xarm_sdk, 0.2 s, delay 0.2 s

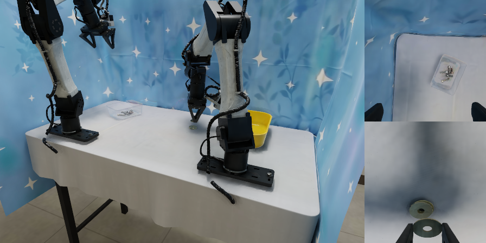R 254 -87 45, -6 3 -100, -90 -43 4, 31. L 269 349 307, 45 1 -89, 2 -100 0, 94. Camera -552 -388 370, 85 38 -37, 40 -91 0
right.set_servo_cartesian([254.4, -87.2, 44.9, 177.5, 3.0, -64.4])
right.set_gripper_position(284)
left.set_servo_cartesian([269.3, 349.4, 306.9, -179.7, -26.7, 1.2])
left.set_gripper_position(849)

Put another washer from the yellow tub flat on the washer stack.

right.set_servo_cartesian([262.4, -81.0, 30.3, 179.3, 2.0, -64.7])
right.set_gripper_position(242)
left.set_servo_cartesian([269.2, 349.3, 307.0, -179.7, -26.7, 1.2])
left.set_gripper_position(850)
